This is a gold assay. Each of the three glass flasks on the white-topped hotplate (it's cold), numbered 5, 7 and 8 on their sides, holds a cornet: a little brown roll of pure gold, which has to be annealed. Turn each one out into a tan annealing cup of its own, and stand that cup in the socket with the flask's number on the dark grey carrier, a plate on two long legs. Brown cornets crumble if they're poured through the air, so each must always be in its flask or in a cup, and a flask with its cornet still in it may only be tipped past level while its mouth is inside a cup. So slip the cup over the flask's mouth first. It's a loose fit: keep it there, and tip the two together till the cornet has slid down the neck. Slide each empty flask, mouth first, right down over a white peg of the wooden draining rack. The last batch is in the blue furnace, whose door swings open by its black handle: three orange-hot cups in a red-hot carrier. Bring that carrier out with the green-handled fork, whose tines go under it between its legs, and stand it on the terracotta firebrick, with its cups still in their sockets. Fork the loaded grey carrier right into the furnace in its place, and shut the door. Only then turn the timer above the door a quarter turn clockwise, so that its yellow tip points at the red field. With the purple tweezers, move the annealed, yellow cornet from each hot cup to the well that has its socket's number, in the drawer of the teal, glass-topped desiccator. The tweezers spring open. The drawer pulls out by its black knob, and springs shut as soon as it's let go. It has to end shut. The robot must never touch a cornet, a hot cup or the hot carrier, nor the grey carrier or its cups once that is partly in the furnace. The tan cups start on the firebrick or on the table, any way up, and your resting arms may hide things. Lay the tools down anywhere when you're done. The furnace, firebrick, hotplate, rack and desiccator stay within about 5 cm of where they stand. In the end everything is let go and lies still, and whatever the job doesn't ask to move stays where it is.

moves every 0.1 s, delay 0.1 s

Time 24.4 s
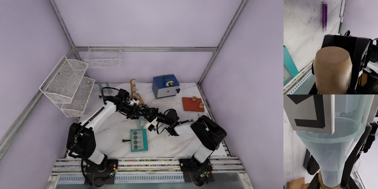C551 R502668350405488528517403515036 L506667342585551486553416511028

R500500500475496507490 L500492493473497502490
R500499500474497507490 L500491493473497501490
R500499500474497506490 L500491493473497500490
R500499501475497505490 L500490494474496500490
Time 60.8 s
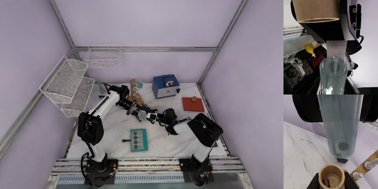C551 R503679355406501533527446580036 L507658342587536466549443566028

R509520517476519507490 L499490525505490498490
R502514519475520507490 L500489528507489497490
R497515518473520507490 L500489529508489497490
R492515517472520506490 L501490532509487496490
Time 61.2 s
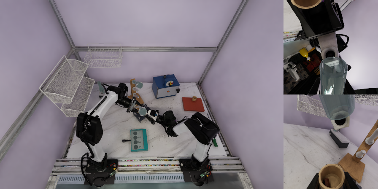C551 R505687360412509547542468585036 L506658349590536475542442570028

R491515520472520506490 L501490536510486496490
R493518519477518505490 L501491539511485496490
R496523516482515504490 L501489544513484496490
R498523510489510503490 L500490546515482496490
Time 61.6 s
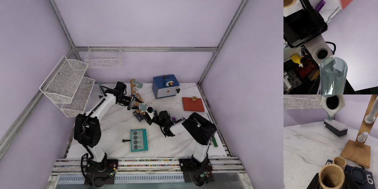C551 R503694364420521557556493582036 L506659358594533487532439572028

R498517506495507503490 L500489548516481497490
R497501504501504504490 L500487550517480497490
R495488503504502505490 L500483552518479497490
R495484503505502504490 L499483553518478496490
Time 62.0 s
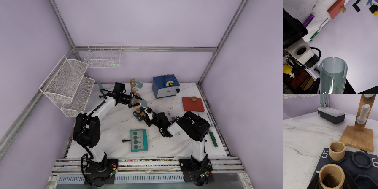C551 R504704366424529559561501579036 L506662367595531500522435573028

R495484502505501504490 L498485554518478496490
R495484502505501504490 L498485549516480496490
R495485502505501504490 L498487544515482497490
R495485502505501503490 L498488534512486498490
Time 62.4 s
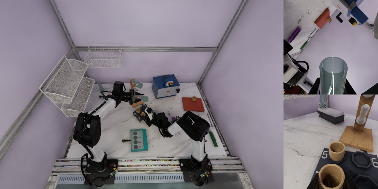C551 R503703366425528559562501578036 L506662378594528518508428569028

R496487502504501503490 L498487525510489498490
R498490503503501502490 L498487519509491499490
R499493502 L498488517509492499490
R500495501 L498489515508493499490
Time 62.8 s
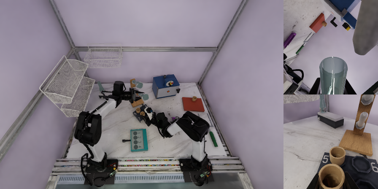C551 R502701366425525561563500578036 L506662382594526523504426567028

R500497500 L498489515508493500490
R499498500 L498490513508494500490
R499498500 L499491510507495500490
R499498500 L499492507505497499490
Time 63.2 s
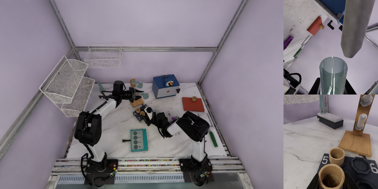C551 R502700366425524561563500578036 L505661384592526527502424565028

R500498499 L500494503504499499490
L500496500
hold
hold
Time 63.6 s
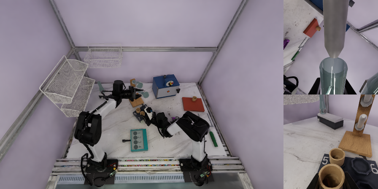C551 R502700366425524561563500578036 L505659386592524531500421562028

hold
hold
hold
R501502500
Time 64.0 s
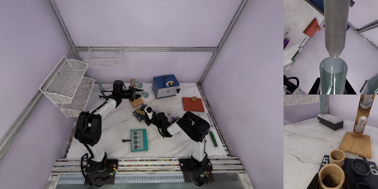C551 R502699366424523561563500578036 L505659386592524531500421562028

R501503500
R501503500
R501502500
R500502500
R501502500
R501502500
R500502500
R501502500
R501504500 L499500501
R501507500501500500490 L498501502500501499490
R501510500 L496504506
R501513500 L496506508500502499490
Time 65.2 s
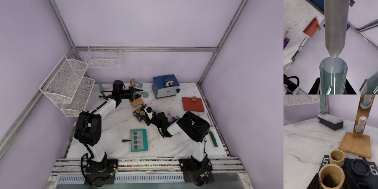C551 R502699367424523561563500578036 L505659386592524531500421562028

R501514499 L498507508
R501513499 L499507510
R501511499 L500505510
R501512499 L499503512503501500490
